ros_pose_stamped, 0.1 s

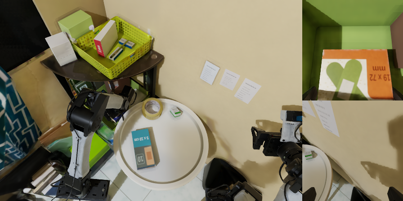R 188 -347 394, 83 2 -55, 2 -100 0, 95. L 421 280 45, 33 51 -79, 81 -58 -3, 94. Camera -83 31 960, 53 3 -84, 7 -100 1
right_pose: {position: {x: 0.1882, y: -0.3474, z: 0.3938}, orientation: {x: -0.881, y: -0.009, z: -0.474, w: 0.008}}
right_gripper: {position: 0.0945}
left_pose: {position: {x: 0.4208, y: 0.2804, z: 0.0445}, orientation: {x: -0.844, y: -0.430, z: -0.278, w: 0.160}}
left_gripper: {position: 0.0941}

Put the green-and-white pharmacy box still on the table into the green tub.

right_pose: {position: {x: 0.1882, y: -0.3473, z: 0.3939}, orientation: {x: -0.880, y: -0.010, z: -0.474, w: 0.008}}
right_gripper: {position: 0.0946}
left_pose: {position: {x: 0.4175, y: 0.2740, z: 0.0718}, orientation: {x: -0.843, y: -0.432, z: -0.281, w: 0.155}}
left_gripper: {position: 0.0946}
